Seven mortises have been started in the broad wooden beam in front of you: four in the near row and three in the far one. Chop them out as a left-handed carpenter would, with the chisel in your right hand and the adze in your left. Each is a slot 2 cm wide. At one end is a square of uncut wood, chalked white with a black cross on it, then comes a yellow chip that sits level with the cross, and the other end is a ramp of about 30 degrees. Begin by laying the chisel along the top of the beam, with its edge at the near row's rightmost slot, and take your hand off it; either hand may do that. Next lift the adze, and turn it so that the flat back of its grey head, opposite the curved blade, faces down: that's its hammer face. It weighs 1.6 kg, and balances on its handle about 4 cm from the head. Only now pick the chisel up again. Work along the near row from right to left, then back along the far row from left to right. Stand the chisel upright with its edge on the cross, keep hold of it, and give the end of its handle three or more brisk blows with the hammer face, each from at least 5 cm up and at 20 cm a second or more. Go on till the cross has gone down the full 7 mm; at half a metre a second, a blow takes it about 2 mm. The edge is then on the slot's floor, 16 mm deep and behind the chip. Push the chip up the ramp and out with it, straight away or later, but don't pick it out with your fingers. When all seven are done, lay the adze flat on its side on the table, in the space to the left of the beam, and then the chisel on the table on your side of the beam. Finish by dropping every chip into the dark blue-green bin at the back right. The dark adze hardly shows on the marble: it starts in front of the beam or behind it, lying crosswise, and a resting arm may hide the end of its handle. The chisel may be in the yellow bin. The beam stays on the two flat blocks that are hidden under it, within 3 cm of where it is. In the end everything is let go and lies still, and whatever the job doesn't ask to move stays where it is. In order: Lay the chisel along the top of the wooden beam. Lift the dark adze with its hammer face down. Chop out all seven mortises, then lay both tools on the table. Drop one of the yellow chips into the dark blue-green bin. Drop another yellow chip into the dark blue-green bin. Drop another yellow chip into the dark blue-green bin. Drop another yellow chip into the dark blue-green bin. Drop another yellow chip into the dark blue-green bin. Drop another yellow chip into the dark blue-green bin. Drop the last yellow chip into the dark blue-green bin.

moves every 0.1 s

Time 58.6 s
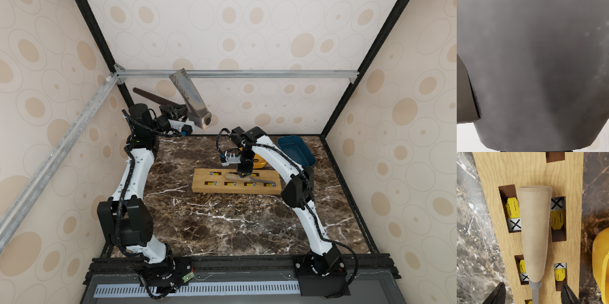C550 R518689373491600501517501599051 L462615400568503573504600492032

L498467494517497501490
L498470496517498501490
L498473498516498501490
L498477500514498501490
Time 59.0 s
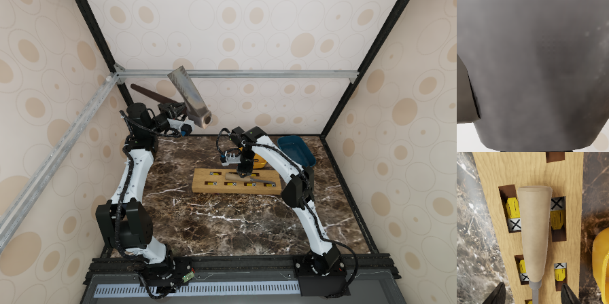C550 R518689373491600501517501599051 L462611398568500573504600497032

L498481501513498501490
L498482501512498501490
L498482501512498501490
L499482500512499501490
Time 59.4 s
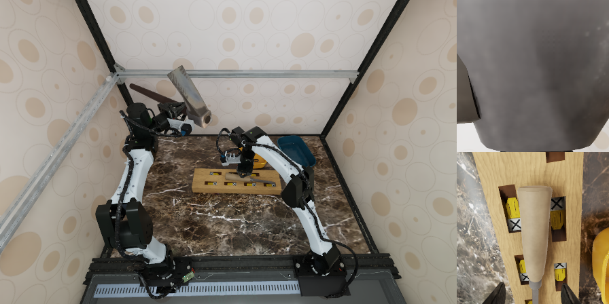C550 R518689373491600501517501599051 L462611398567500574504600497032

L500482499512499501490
L500482499512500502490
L501482499512500502490
L501482498512501502490
L501482498512501502490
R499503500 L501482498512501502490
R499506501 L501482498512501502490
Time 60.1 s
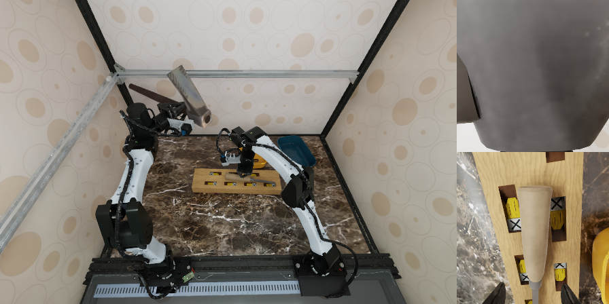C550 R518689373491600501517501599051 L461611399566499575504600497032

R499508501 L501481498512500502490
R498511500 L501481498512500502490
R498510501 L501482498512500501490
R498508501 L501481498512500501490
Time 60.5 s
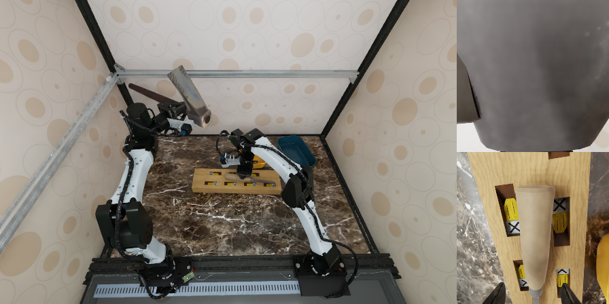C550 R518693373492600500517502599051 L461611399566499575503600498032

R497506502 L501481498512501501490
R497506501 L501481498512501501490
R497504501 L501481498512500501490
R497505501 L500481498512500501490
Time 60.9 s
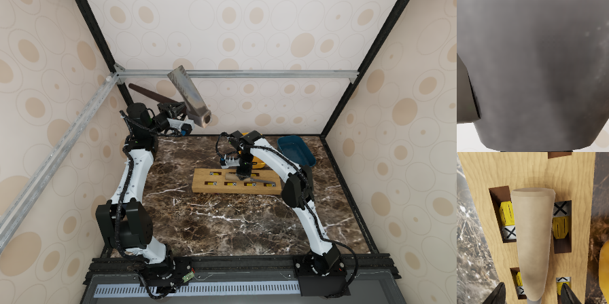C550 R518696373492600499517502599051 L461611399566499575503600498032

R497504500 L500481498512500501490
R497502501502499501500 L501481498512500501490
R497502500 L501481498512500501490
R497503500 L500481498512500501490
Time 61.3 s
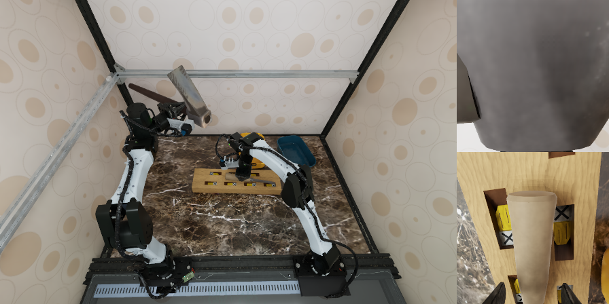C550 R517699373492600499516502599051 L461611399566499575503600498032

R498504500 L500481498512500501490
R498503500502500501495 L500481498512500501490
R498502501502500501495 L501481498512500501490
R498501501 L500481498512500501490
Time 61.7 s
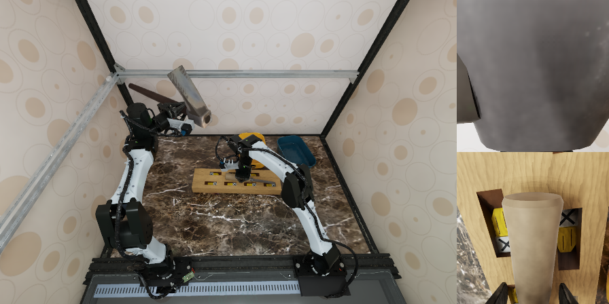C550 R517702373493600498516503599047 L461611399566499575503600498032

R497501501 L500481498512500501490
R498503500 L500481498512500501490
R498503499 L501481498512500501490
R498503500 L500481498512500501490
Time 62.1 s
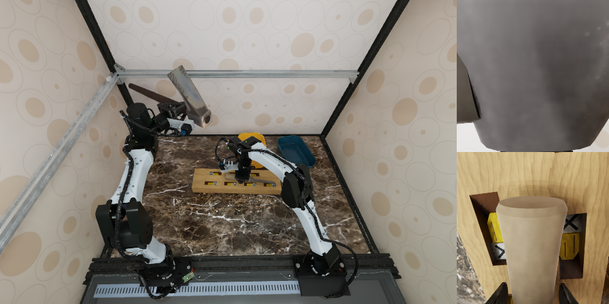C550 R517704373493600499516503599047 L461611399566499575503600498032

R498502501 L500481498512500501490
R498502501 L500481498512500501490
R498503501 L501481498512500501490
R500500500500500500500 L500481498512500501490
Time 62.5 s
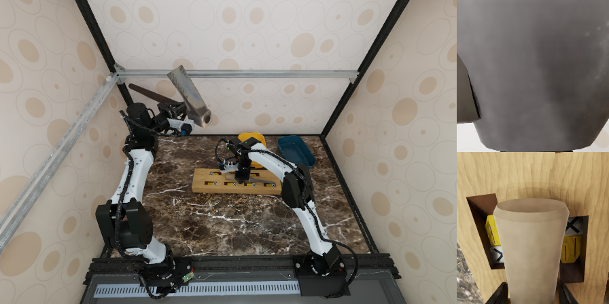C550 R517705373493600499516502599047 L461611399566499575504600498032

L500481498512500501490
L500481498512500501490
L500480498512500501490
R500500500500500500460 L500480498513500502490
R500500500500500500460 L500480498513500502490
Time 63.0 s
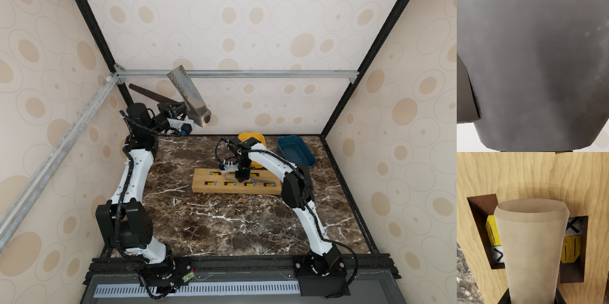C550 R516705373492600499516502599031 L461611399566499575504600497032

R500500500500500500470 L501480498513500502490
R500500500500500500469 L500480498513500502490
R500500500500500500469 L500480498513500502490
L500480498513500502490
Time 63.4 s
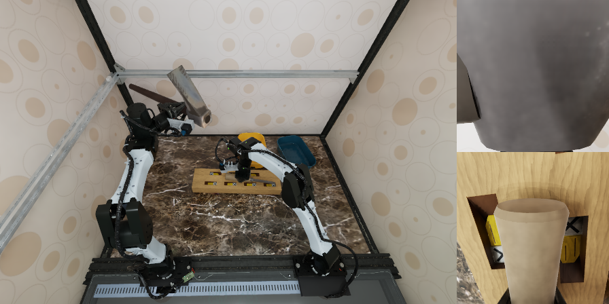C550 R516705373492600499516502599031 L461611399566500575504600497032

L501480497513500502490
L500479497513500502490
L500478497513500501490
L500477496513500501490
L501477496513500501490
L500477497513500501490
L500477497513500501490
R501479500501500502490 L500477496513500501490
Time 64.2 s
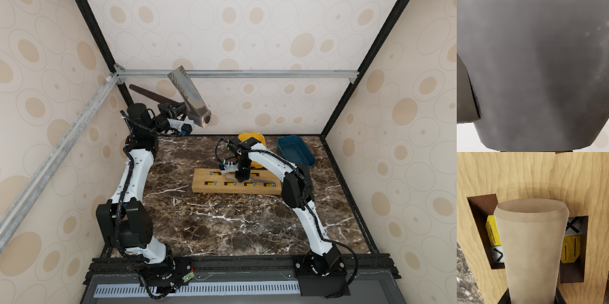C550 R517705373492600499516502599031 L461612399566500575504600497032

R503457500502501504490 L500477497513500501490
R506442501505503509490 L501477497513500501490
R511436501507504515490 L500477497513500501490
R516438498509505519490 L500477496513500501490
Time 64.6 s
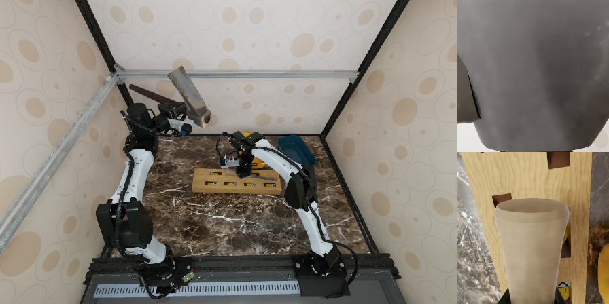C550 R517694372486599502517501599031 L461612399566500575504600497032

R519436501512507524490 L500477496513500501490
R515439507516508527490 L501477497513500501490
R510443510518507530490 L500477497513500501490
R506447512518507531490 L500478497513500501490
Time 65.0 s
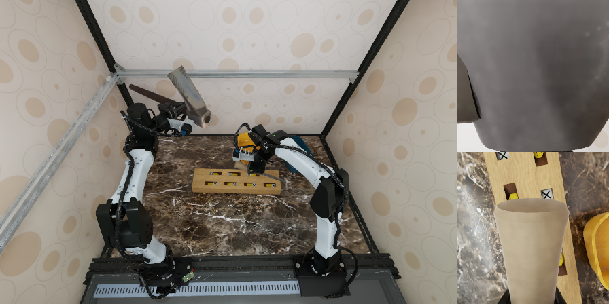C550 R525681371470595511525497597031 L461612399566500575504600497032

R504449513519507531490 L500477496513500501490
R504449514519507532490 L501477496513500501490
R503448513520506532490 L501477497513500502490
R504446513521505533490 L500477497513500502490
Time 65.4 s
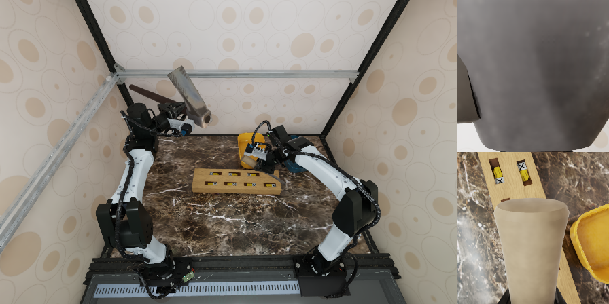C550 R532672370449582525535493593031 L461612399566500575504600497032

R504445513522505533490 L500477497513500502490
R504445513523505534490 L500477497513500502490
R505444512523504534490 L500477497513500502490
R506443511523504534490 L500477497513500502490
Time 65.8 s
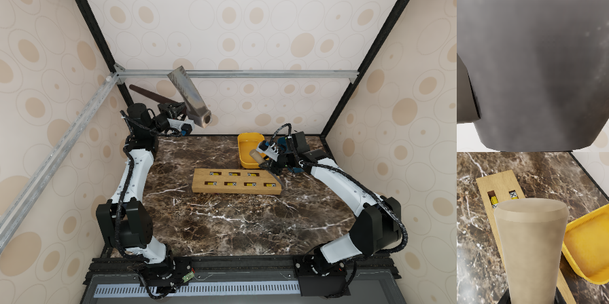C550 R536666370435567537544493589031 L461612399566500575504600497032

R508442511524504534490 L500477497513500502490
R511442508525504534490 L500477497513500502490
R514442506525503534490 L500478497513500501490
R519443503524503534490 L500477497513500501490
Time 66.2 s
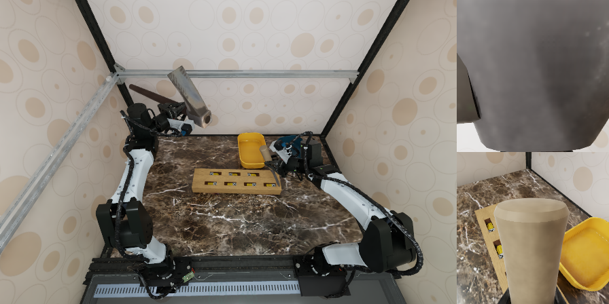C550 R542662371425544549554497584031 L461612399566500575504600497032

R522443500524504533490 L501478497513500501490
R524448495523504531490 L500478497513500501490
R525451491523503529490 L500478497513500501490
R521459490523502524490 L501478497513500501490
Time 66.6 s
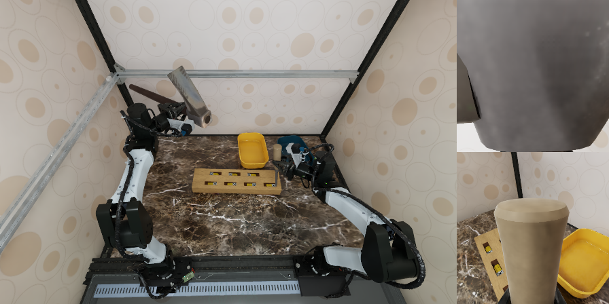C550 R551660371422517560562509578031 L461612399566500575504600497032

R517466489522501519490 L500478497513500501490
R509472489522500512490 L500478497513500501490
R504477492521499508490 L500478497513500501490
R503481494519499505490 L500478497513500501490
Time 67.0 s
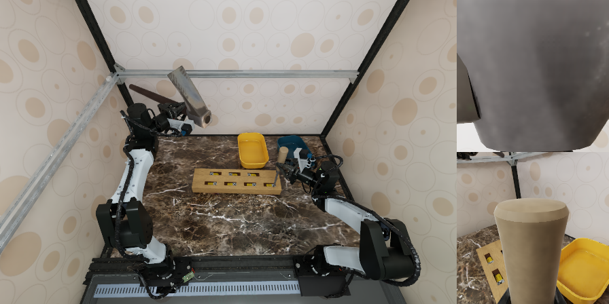C550 R554660369421504562562510578031 L461612399566500575504600497032

R503482496517500503490 L500478497513500501490
R504482496516501502490 L500478497513500501490
R504482496515501502490 L501478497513500501490
R504486496514501502490 L500478497513500501490
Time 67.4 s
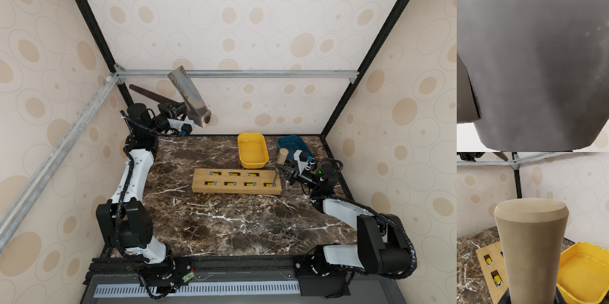C550 R553661368421500561561507579031 L461612399566500575504600497032

R504490496513501502490 L500478497513500501490
R505490497512502502490 L501478497513500501490
R505489497512502502490 L500477497513500502490
R505489497511502501490 L500477497513500502490
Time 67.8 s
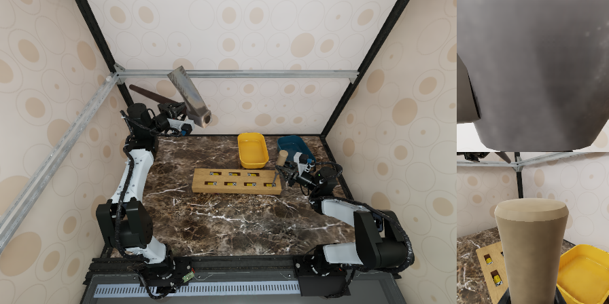C550 R553662368420497560560505580031 L461612399566500575504600497032

R505489498510502501490 L501478497513500502490
R505490498509502501490 L501478497513500502490
R505490498508502501490 L500477497513500502490
R505489498508503501490 L500477497513500502490
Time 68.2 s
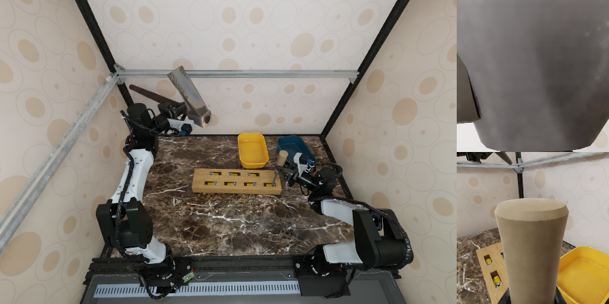C550 R553662367420496560559504580031 L461612399566500575504600497032

R505490498508503501490 L500478497513500502490
R505490499507503501490 L500478497513500502490
R505490501506502500490 L500478497513500502490
R504490502505502500490 L500478497513500501490
